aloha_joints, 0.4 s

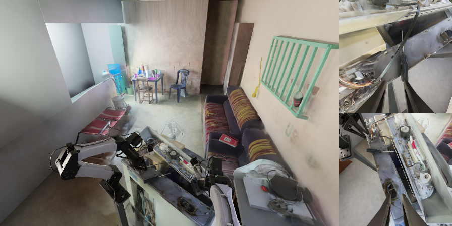R joints 31 69 55 -39 -24 -29, 229 -84 176, 23 64 -74, 93 -37 -3, 22. L joints -6 45 31 -50 20 16, 181 239 92, 36 -37 -85, -48 -86 17, 37. Camera -233 -323 855, 66 57 -49, 66 -75 0
[-0.112, 0.791, 0.541, -0.866, 0.344, 0.274, 0.40, 0.547, 1.211, 0.953, -0.686, -0.427, -0.503, 0.24]

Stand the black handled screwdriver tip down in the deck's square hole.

[-0.464, 0.622, 0.364, -0.757, 0.152, -0.105, 0.40, 0.547, 1.211, 0.953, -0.686, -0.427, -0.503, 0.24]
